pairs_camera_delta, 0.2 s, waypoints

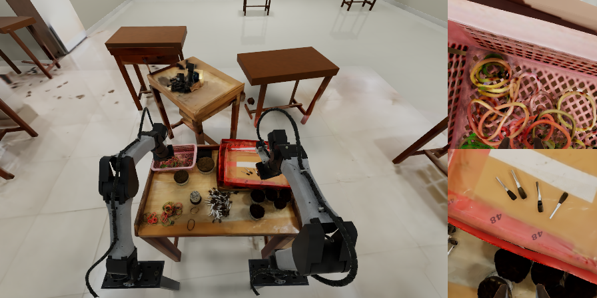R 164 100 742, -12 35 93, 95 -24 21, 22. L -300 52 973, 4 40 91, 96 -27 8, 19. Camera 816, 0 -65 -76

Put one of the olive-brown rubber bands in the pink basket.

R: position x=+0 y=+1 z=+0 rotation rx=-0.2 ry=+0.1 rz=-0.7 | L: position x=+0 y=-5 z=-22 rotation rx=+0.1 ry=-0.3 rz=+0.3 grip=+1
